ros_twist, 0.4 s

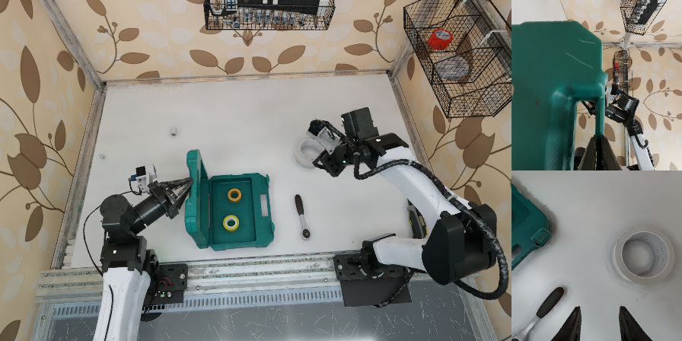R 278 -185 145, 39 40 -83, 71 -71 -1, 33. L 192 175 210, 62 -78 -3, 2 -2 100, 6. Camera -175 31 917, 49 -3 -87, -6 -100 0

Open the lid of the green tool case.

right_twist: {linear: {x: 0.000, y: 0.000, z: 0.000}, angular: {x: 0.00, y: 0.00, z: 0.00}}
right_gripper: {position: 0.032}
left_twist: {linear: {x: 0.002, y: 0.000, z: -0.002}, angular: {x: -0.01, y: 0.02, z: 0.01}}
left_gripper: {position: 0.020}
